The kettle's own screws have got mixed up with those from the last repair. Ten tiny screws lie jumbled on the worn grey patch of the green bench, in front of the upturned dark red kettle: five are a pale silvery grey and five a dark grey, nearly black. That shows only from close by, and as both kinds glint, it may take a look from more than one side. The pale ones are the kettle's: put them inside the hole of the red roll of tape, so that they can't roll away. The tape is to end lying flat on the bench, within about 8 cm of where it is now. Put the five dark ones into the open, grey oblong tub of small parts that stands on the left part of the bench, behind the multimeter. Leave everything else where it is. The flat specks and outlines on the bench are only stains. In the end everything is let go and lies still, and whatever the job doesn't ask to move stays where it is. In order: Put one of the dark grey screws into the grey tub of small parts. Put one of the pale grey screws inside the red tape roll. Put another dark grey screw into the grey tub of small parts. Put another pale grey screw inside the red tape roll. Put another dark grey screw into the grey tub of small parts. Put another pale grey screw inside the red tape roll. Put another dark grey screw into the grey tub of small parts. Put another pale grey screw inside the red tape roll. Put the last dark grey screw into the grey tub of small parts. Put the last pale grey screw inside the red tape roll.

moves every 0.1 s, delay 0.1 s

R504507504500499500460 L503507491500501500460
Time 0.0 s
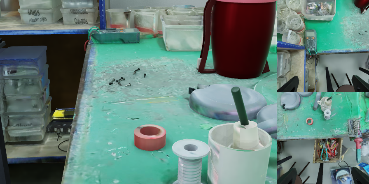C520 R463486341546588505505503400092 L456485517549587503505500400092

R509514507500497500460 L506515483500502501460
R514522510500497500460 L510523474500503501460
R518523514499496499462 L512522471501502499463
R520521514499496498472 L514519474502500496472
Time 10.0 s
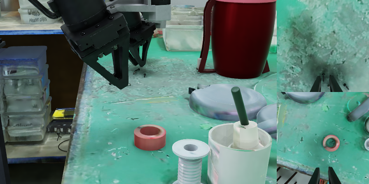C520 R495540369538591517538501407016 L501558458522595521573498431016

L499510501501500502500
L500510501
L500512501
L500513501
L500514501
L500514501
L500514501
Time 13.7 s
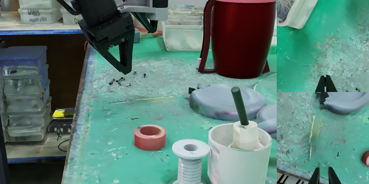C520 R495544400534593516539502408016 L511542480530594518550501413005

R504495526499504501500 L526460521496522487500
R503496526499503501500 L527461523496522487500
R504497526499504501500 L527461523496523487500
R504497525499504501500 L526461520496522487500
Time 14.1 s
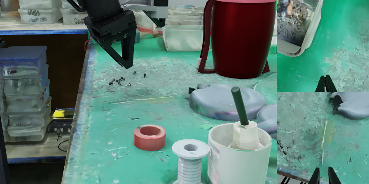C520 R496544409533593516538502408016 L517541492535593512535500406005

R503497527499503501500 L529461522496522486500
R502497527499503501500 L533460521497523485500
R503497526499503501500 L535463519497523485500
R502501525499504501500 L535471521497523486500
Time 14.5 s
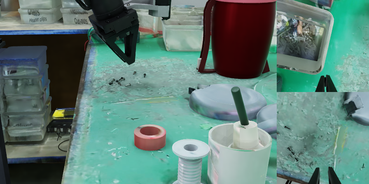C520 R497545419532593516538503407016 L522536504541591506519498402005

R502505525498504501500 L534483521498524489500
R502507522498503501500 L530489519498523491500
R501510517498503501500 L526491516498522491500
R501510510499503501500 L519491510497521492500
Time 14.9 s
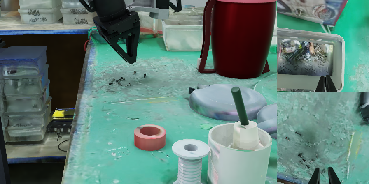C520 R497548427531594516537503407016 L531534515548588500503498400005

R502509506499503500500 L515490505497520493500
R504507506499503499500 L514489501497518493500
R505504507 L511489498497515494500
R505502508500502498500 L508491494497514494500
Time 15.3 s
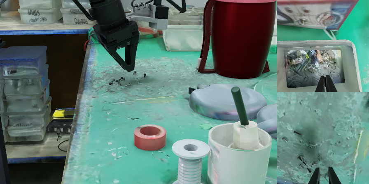C520 R496553428529595514536503407016 L535536522550586494489499401005

R506500507501502497500 L506493493497513494500
R508499507501501496500 L506494493497513494500
R508500506501501496500 L507496494497513494500
R508502506501501496500 L507499494496513494500
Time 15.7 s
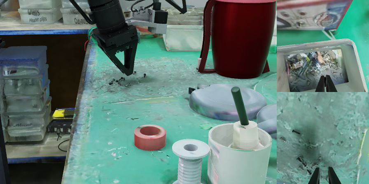C520 R495554429528595513536502407016 L535537522550586490480500402005

R507504506501501497500 L508499494496512494500
R506504505500501497500 L509493493496510493500
R505504504 L509489492496508493500
R504502504 L509485491496506492500
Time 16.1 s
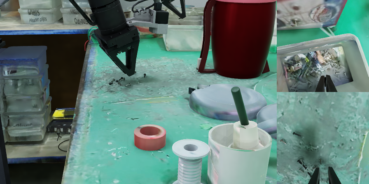C520 R496555429529595514536503407016 L535540523548586486473500404005

R504501504 L510484491496505492500
R504501504 L510485492496504493500
R504501503 L509485492496504493500
R504501503 L508486493497503494500
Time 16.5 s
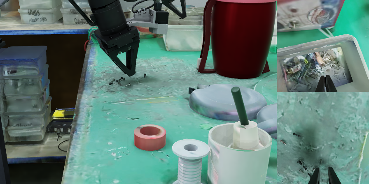C520 R496555430530595514536502407016 L535540523549586484471499404005

R503501502 L507487495498502495500
R502499501 L504489497499501496500
R502498501 L503491499
R501498501 L502492500
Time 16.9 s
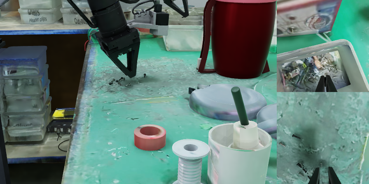C520 R497556430531594513535501406016 L537539521552583481469498405005

R501498501 L500493500
R501498501 L499494500
R501498501 L499494500
R501498501 L499494500
R501498501 L499494500
R501498501 L499494500
R501498501 L499495500
R500498501 L499495500
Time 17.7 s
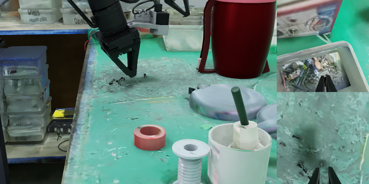C520 R497556430531594513535502406016 L538538521553583481468498405005

L499495500
L499497501
hold
L499503500
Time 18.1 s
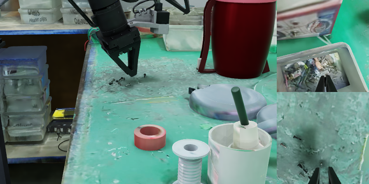C520 R497555431531594513535502406016 L538536521554582481468499405005

L499504500
L499504500
L499503501
hold
hold
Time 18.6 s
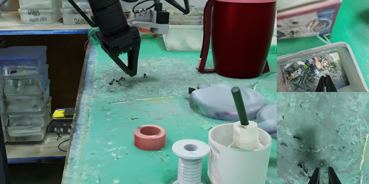C520 R497555431531594513535502406016 L537537521553582481468499405005

R499504501 L500509500
R498508502499499502500 L500516500
R498511502 L500522501
R498513502 L503519501
R497513501 L506512501501500497500
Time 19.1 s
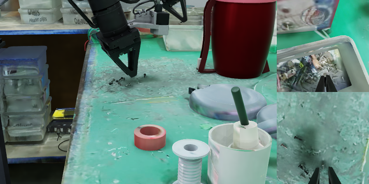C520 R497556431531594513535501406016 L536544521550584480468496405005

R498510501 L508501502501500495500
R498510501499500502500 L507500502501500495500
R499511501 L506502501501500496500
R499511501 L505502501501500497500
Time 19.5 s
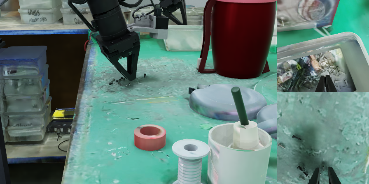C520 R497558431530595512535501406016 L536548521551584480468497405005

R499509500 L505501501501500497500
R499507500499500502500 L505502501
R499508500 L503503501
R499509500 L503501501
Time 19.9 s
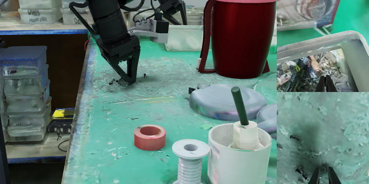C520 R497560432529595512535501406016 L536549521552583481468497405005

R497510499 L503500501
R498508499 L503498501
R498507499 L503497501
R498506499 L503497501
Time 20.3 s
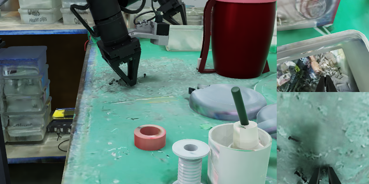C520 R497561432529595511535500406016 L536550521552583481468498405005

R498506499 L502498500
R498506499 L502498500
R498506499
R498506499
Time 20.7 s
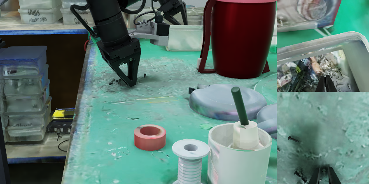C520 R497561432529595511535500406016 L537550521553583481468498405005

R498505499
R499503500
R499503500
R499503500
R499503500
R498503499
R499503499
R499503499
R499503500
R499502500500500501495 L500499500500500500514
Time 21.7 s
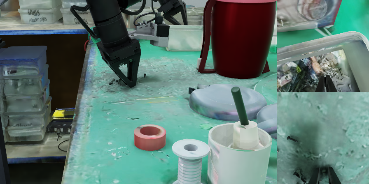C520 R497562432529595511535500406016 L537550521553583481468499405005

R499501500500500501495 L500499500500500500511
R499501499500500501495 L500499500500500500506
R499501498499500501495
R499501497499500501495
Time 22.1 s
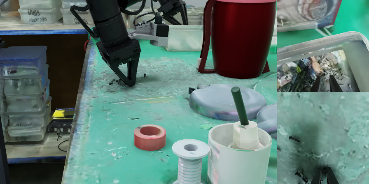C520 R496562432528595512536501407009 L537550521553583481468499405016

R500501496499500501495
R500501495499501501495
R500501496
R499501497
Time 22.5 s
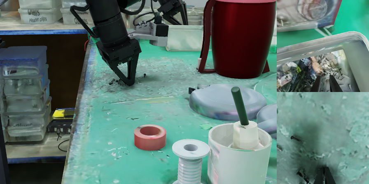C520 R496562433528595512536501407004 L537550521553583481468499405016

R499501497498500501508
R499501498
hold
R499501498
R500500498
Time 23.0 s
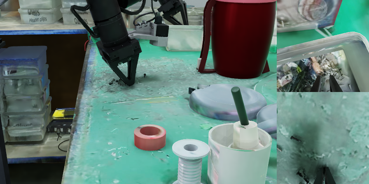C520 R496562433528595512536501407005 L537550521553583481468499405016

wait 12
R500490500501500499500 L500489500500500499500
R501480501 L500478500
R502462502503500497500 L499459498502508497500
R504443504505500495500 L498444496504515497500
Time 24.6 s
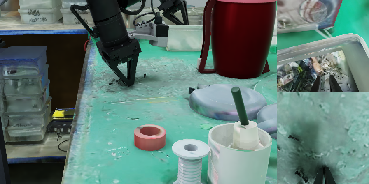C520 R496562432527596510536499407005 L537546521553582481468499405016

R507433503507499493500 L490451483505520498500
R509425499508497493500 L481472470504522501500
R508422496508496493500 L470509462502521509500
R511428485508495492500 L469524454501521510500
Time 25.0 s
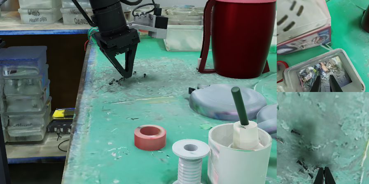C520 R495555430525596508537498407005 L538524520559578481455512411016

R512437475508493492500 L471522448501521507500
R510448469508492494500 L474515448501520504500
R508460466508490495500 L480508450501520500500
R507467469508489495500 L484507452501520498500
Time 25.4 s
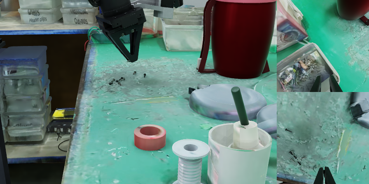C520 R499545420528596507539496408005 L529530505547585474439510422016

R505470473508488495500 L484511454501520499500
R510467477510487493500 L484516454501520500500
R513465479512487491500 L483518454501519501500
R515464478512487490500 L482520454502519501500
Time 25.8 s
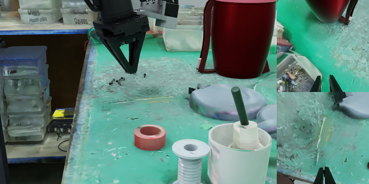C520 R498547405521598505546495411005 L524531492541586469426513434016

R515464478512487489500 L481519454502519502500
R516465478512486489500 L481519455502519502500
R515466479511486489500 L480520457502519503500
R516466478511486489500 L478524459503518505500
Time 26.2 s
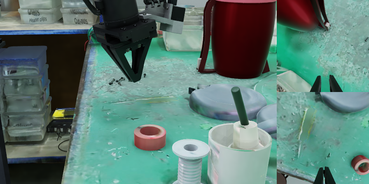C520 R500547393519598508552497415005 L519534478535587466415514450016

R515467478510486489500 L476526459504518506500
R514467477510486488500 L473529460504518508500
R513470477510487488500 L472534461506518510500
R514473477510487488500 L472539463507518512500
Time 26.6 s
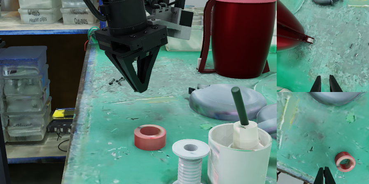C520 R502547381517598510559498419005 L514535464528588462407516467016

R516474479510488488500 L474543465507517512500
R515473490509490487500 L479545478506512513500
R514480498509491488500 L480553486507511514500
R513487503509491488500 L483554491508511514500
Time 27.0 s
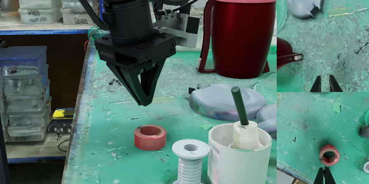C520 R503548370516598512564499423005 L510537452521590462403515484016

R513490504509492488500 L484554492508512513500
R514491501509494489500 L483553493507511512500
R516488503509495489500 L481548493506510512500
R516488507509496489500 L483545495505506511500
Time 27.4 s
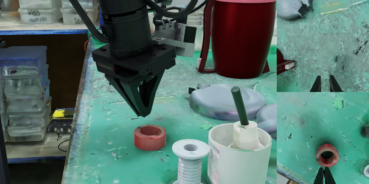C520 R503551368516598514568499426005 L509543449514592464401513493016

R514491509508497490500 L487544499505504511500
R512493510508497491500 L488545501504502511500
R512494510508497491500 L488546501504501511500
R513495509508497491500 L487546501504501511500
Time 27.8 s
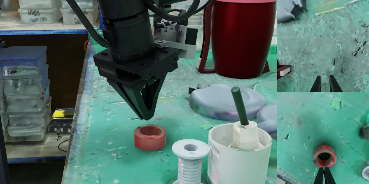C520 R504552367518597514568498427005 L508545448512593465401512497016

R513496509508497491500 L487546500504501511500
R513495509508498492500 L487546500504501511500
R512493509508498492500 L487545500504501511500
R511492509508498493500 L487541501503501510500
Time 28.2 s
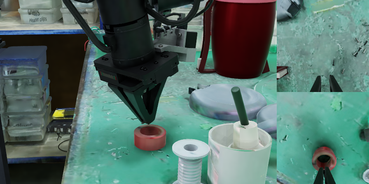C520 R504553368519597515569498427005 L508547448511593466401510497016

R511491509508498493500 L488538501503501509500
R511490509508498493500 L488538501503501509500
R511490509508498493500 L488538501503501509500
R510491508507498493500 L488536501503501509500
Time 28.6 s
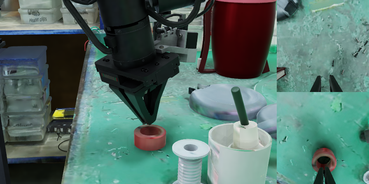C520 R505554368520597516569498428005 L507549448509594467400509498016

R508491507506498494500 L490528501502501507500
R506490505504499495500 L495514501501500504500
R505489503502499496500
R503490501 L502495499
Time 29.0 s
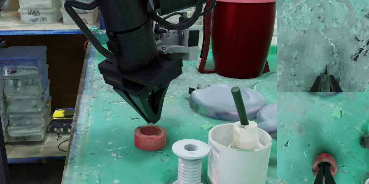C520 R507554370522595521570500428005 L504558448501595469400501498016

R501491500 L502495499
R501491500 L502495499
R501492499 L502495499
R500495500 L502495499
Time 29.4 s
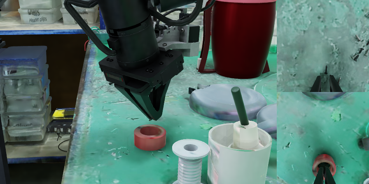C520 R507552370524595522570499429005 L504558448501595469400501498016

L502495499
L502496499
L502496499
L502496499
L502496499
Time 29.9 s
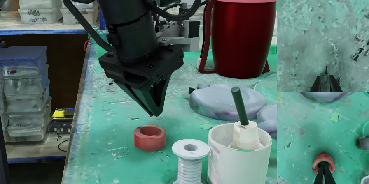C520 R507551370525594522570498429005 L504558448502595469400501498016

L501497499
hold
hold
hold
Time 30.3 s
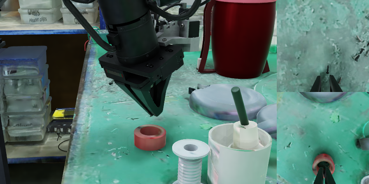C520 R507551370525594522570498429005 L505558448502595469400502498016

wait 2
R498505498500501502500 L498503500
R498507498 L497506500500500502500
R498508497 L496508500
R497511497499501503500 L495510500
R498513497499501504500 L495512500501500503500
R498513497499501504500 L494513500501500503500
R498515497499501504500 L494514500501500504500
R498517496499501504500 L495516500501500504500
R498517497499501505500 L494517500501500504500
R498518496499501505500 L495517500501501504500
R498517496499501505500 L495517500501500504500
R498517496499501505500 L495517500501500504500
R498517497499501505500 L496516500501500504500
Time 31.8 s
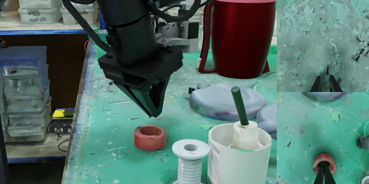C520 R507552370524594522570499429005 L505558448502595469400502498016

R498517496499501505500 L496516500501501503500
R499515497499501504500 L496514500501500503500
R500507497 L497507499
R502500497 L499502499
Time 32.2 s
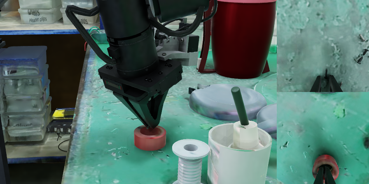C520 R506556370520595522570501429005 L504562448500595470400499498016

R503496498 L499502499
R503497499 L499502499
R502497500 L499502499
L499502499
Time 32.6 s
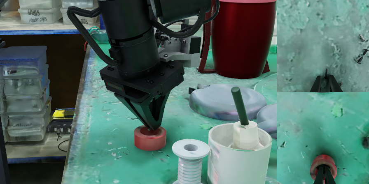C520 R507556369521595521570500428005 L504562448500595470400499498016

L499502499
L498502499
L498502499
L498502499
R499500501500500500514 L498501500500501501495
R499500501500500500511 L498500500500501501495
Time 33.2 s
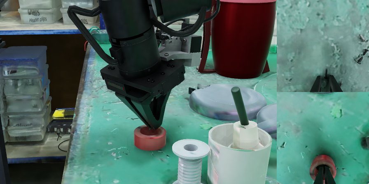C520 R507556369521595521570500428007 L504562448500595470400499498015

R499500501500500500506 L498500500500501501495
L498500500500500501495
L498500500500500501495
L497500501500500501495
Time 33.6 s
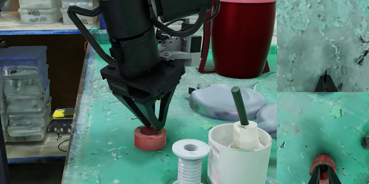C520 R507556369521595521570500428016 L505562448500595469400500498006

L497500501
L497500501
L497500502
L498500503500500501508
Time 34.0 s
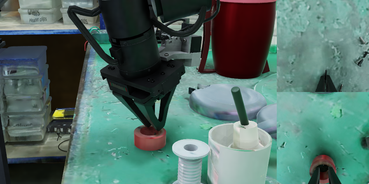C520 R507556369521595521570500428016 L504562447500595469400500499005

L499500503
L498500503
R499491500 L500490503
R499482500 L500480502500500499500
R499468506501499500500 L502461501499500497500
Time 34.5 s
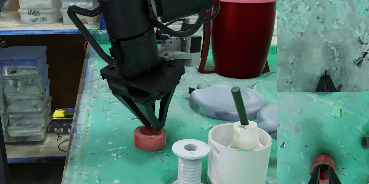C520 R507556369521596521570501428016 L504562447499595469400499499005

R501454512502498498500 L506443500498500493500
R502454526503496496500 L510430503496497491500
R498460539503494496500 L510425508495494490500
R496470539503494497500 L508430509495493490500
